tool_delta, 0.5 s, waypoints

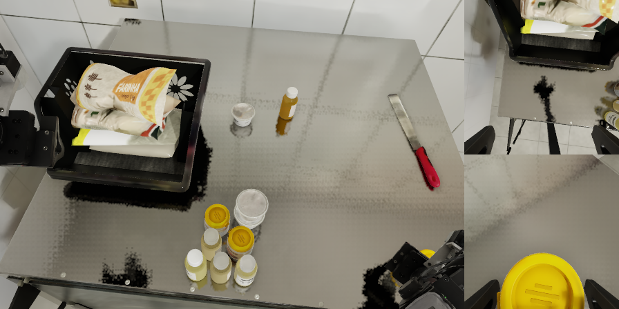R 431 666 198, 47 71 52, 74 0 -67, 83. L -285 394 280, -2 90 44, 100 1 2, 92. Camera 702, 4 81 58, 100 -5 0

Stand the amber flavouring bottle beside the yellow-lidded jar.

R542494471501503499501 L500500500
